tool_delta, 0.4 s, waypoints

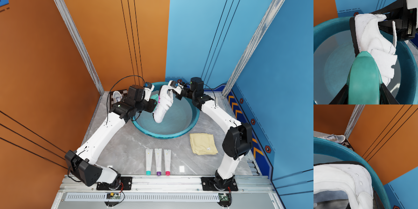R 87 573 610, -76 24 61, 42 -53 73, 22. L -21 563 482, 52 56 64, 84 -19 -52, 44. Camera 882, 0 77 64, 100 0 0

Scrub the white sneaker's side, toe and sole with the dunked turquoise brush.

R515512499496504498478 L513509497494508503456
